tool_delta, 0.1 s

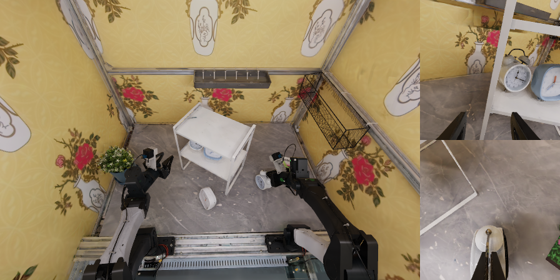R 303 776 423, -37 72 58, 91 16 39, 3. L -189 651 441, 43 7 90, 90 -14 -42, 50. Camera 894, 1 77 64, 100 -1 0

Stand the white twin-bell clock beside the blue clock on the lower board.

R511498492500502498497 L500500500500500500501
